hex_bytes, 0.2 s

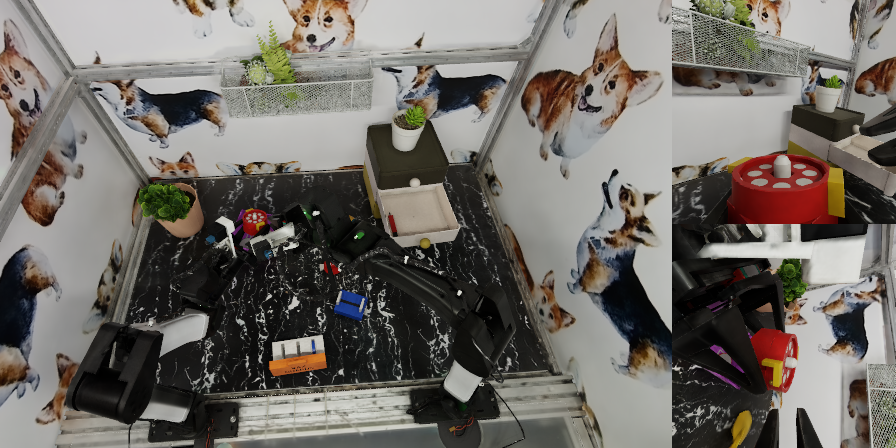R -143 657 454, -76 43 48, -19 -86 47, 12. L -198 705 477, 50 -20 84, 84 -11 -53, 56. Camera 954, -1 83 56, 100 1 0

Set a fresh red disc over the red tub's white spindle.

80080A7FF7F48017FFDFC8008008008008008008B3
